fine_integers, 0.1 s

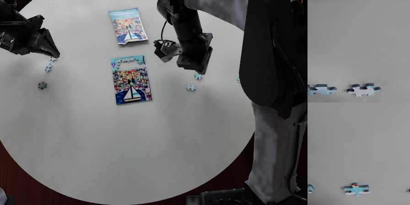R 352 -194 33, -18 -40 -90, 90 -45 2, 5. L 433 213 28, -10 -47 -88, 98 -22 0, 5. Camera 49 -6 545, 38 -8 -92, -9 -99 5
35196,-19352,3303,24121,14879,-5509,550,43295,21252,2827,21636,17351,-5509,542

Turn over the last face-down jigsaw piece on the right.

35881,-18921,6588,26104,12417,-2072,492,43715,21834,6042,23946,14553,-2599,504
